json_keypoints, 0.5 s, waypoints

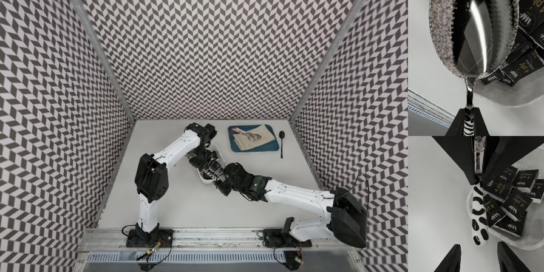R 223 1 133, 45 54 -71, 78 -63 2, 41. L 279 68 139, -15 -11 -98, 78 -62 -5, 12. Camera -113 61 881, 63 0 -78, 0 -100 0
{"right": {"points": [169.0, -63.8, 218.5, 199.3, 19.8, 132.3, 246.7, -18.5, 133.4]}, "left": {"points": [297.0, 80.8, 256.9, 291.6, 58.0, 138.2, 267.0, 77.8, 139.7]}}

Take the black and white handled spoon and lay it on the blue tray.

{"right": {"points": [176.6, -47.8, 224.2, 211.1, 40.1, 144.4, 257.1, 2.2, 144.8]}, "left": {"points": [291.2, 84.4, 271.2, 284.2, 63.3, 152.8, 268.8, 76.1, 153.1]}}
